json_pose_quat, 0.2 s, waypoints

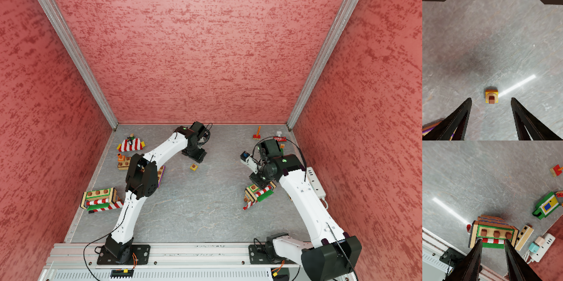R 249 -239 192, 33 10 -94, 68 -71 16, 37. L 434 29 68, 19 -12 -97, -54 -84 -1, 66. Camera -122 -36 893, 63 -1 -77, -1 -100 1
{"right": {"position": [0.249, -0.239, 0.192], "rotation": [0.016, 0.909, 0.378, 0.172], "gripper": 0.037}, "left": {"position": [0.434, 0.029, 0.068], "rotation": [0.029, 0.953, -0.281, 0.109], "gripper": 0.066}}

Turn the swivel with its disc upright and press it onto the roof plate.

{"right": {"position": [0.248, -0.239, 0.192], "rotation": [0.016, 0.909, 0.379, 0.172]}, "left": {"position": [0.410, 0.045, 0.070], "rotation": [0.011, 0.958, -0.282, 0.043]}}
